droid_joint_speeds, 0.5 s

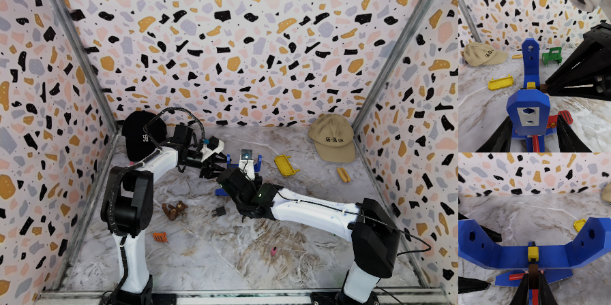R joints 56 102 76 -21 48 39, 353 -3 185, 88 -4 -48, -4 -100 0, 9. L joints -12 116 85 -30 73 58, 389 51 181, -6 -97 -25, -100 6 1, 47. Camera -139 70 867, 65 -3 -76, -2 -100 3

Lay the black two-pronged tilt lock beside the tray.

[0.00, -0.01, -0.02, 0.02, -0.01, -0.02, 0.68, 0.00, 0.00, 0.00, -0.01, 0.03, -0.01, 0.48]
